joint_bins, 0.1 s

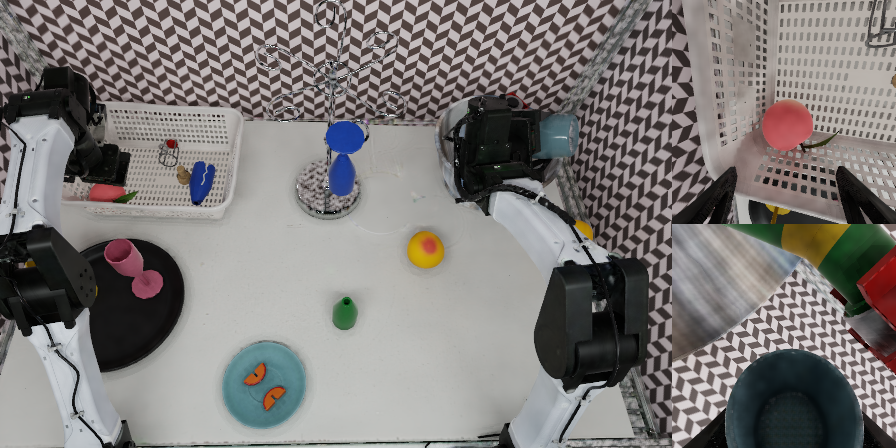R joints 7 111 86 -4 63 -106, 508 -390 236, 51 -83 -22, 66 21 72, 78. L joints 10 134 134 -76 -9 10, 494 423 122, 19 20 -96, 4 -98 -20, 83. Camera -12 4 851, 49 -4 -87, -2 -100 3

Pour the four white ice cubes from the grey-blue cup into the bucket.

128 128 128 128 128 128 99 128 128 128 128 128 128 225
